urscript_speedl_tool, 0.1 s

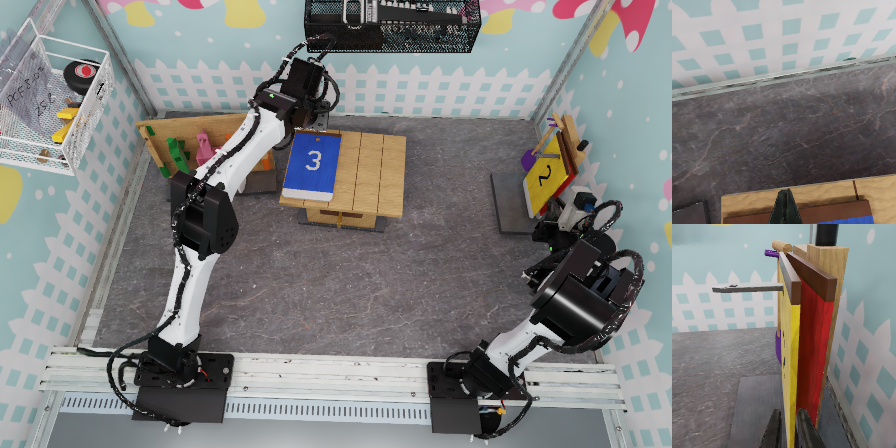R 484 771 481, 13 11 99, 99 0 -13, 11. L -52 734 709, 18 72 67, 97 -3 -23, 0. Camera 922, 0 87 48, 100 0 0

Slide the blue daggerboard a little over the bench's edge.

speedl(in_tool([0.000, 0.000, 0.000, 0.00, 0.00, 0.00]), a=5) # right
rq_move(227) # right
speedl(in_tool([0.000, 0.000, 0.000, -0.02, -0.03, 0.01]), a=5) # left
rq_move(255) # left
